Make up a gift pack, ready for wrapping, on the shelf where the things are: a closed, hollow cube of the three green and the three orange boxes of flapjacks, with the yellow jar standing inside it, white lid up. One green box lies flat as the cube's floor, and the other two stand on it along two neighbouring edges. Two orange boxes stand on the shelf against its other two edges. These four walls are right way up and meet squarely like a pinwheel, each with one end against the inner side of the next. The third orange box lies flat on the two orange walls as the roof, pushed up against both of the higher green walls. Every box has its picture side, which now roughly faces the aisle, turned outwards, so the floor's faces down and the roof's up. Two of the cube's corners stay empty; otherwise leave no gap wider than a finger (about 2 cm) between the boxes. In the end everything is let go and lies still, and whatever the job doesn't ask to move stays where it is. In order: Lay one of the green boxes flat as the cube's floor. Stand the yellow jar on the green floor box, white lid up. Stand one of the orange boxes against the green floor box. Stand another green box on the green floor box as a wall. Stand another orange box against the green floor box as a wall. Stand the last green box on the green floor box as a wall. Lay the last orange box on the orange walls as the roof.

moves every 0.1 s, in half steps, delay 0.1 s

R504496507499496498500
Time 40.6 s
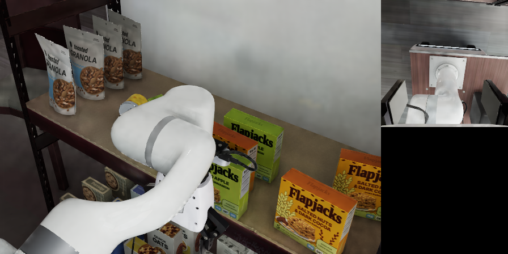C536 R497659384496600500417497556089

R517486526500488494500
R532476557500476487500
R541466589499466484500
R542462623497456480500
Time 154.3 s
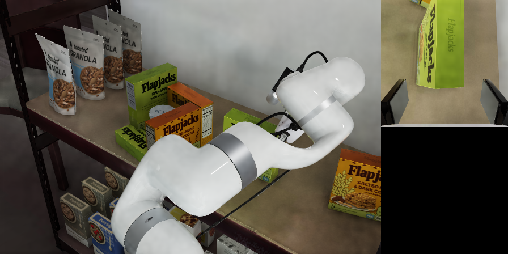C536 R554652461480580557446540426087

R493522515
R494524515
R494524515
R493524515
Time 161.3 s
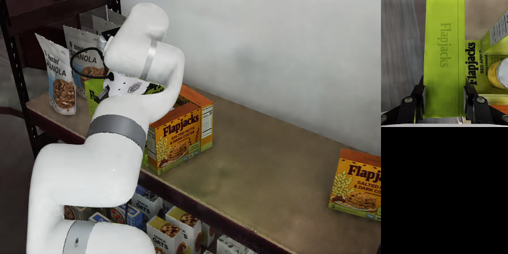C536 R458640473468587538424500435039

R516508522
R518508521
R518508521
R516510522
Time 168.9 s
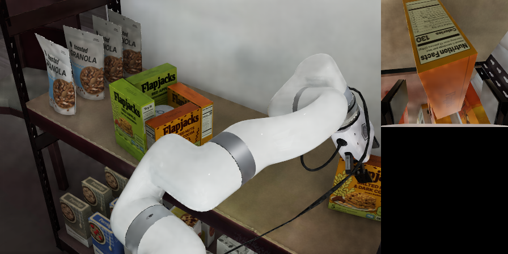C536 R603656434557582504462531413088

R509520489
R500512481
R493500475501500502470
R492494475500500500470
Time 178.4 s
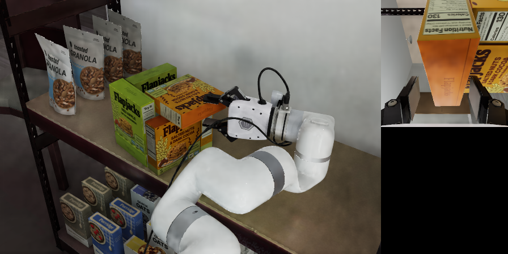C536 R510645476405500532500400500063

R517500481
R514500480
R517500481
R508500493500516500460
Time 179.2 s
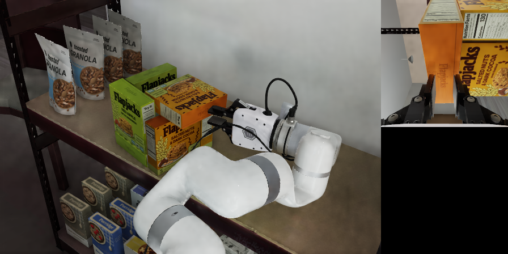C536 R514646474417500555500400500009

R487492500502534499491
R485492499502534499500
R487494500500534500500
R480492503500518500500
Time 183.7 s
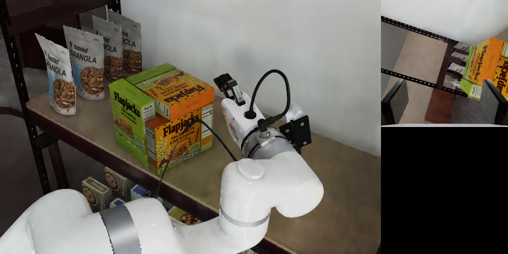C536 R517609436471495596470405486087

R498498494
hold
hold
hold
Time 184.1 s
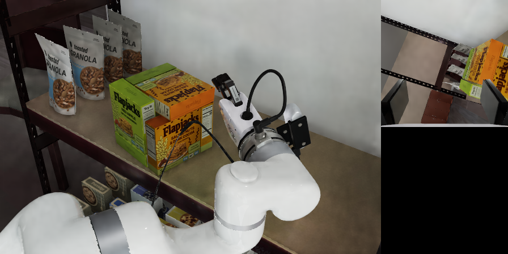C536 R517609435472496596469406487087

hold
hold
hold
hold
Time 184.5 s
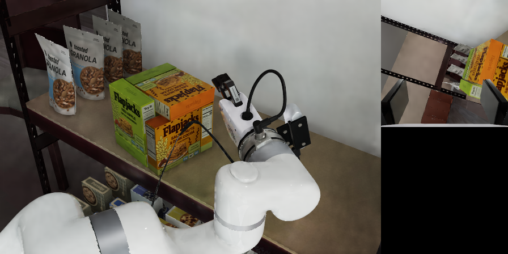C536 R517609435472496596469406487087

hold
hold
hold
hold
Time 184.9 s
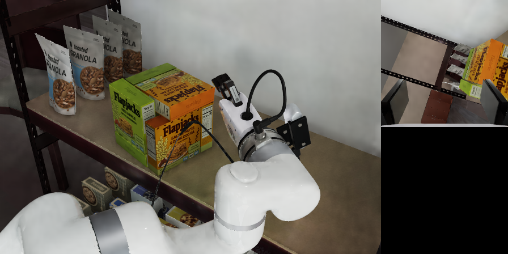C536 R517609435472496596469406487087

hold
hold
hold
hold
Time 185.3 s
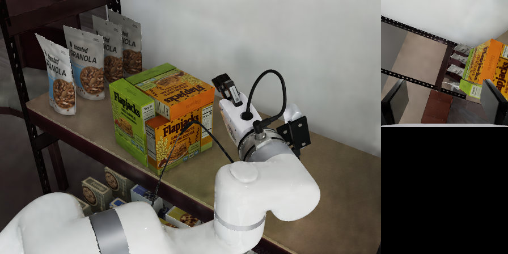C536 R517609435472496596469406487087

done
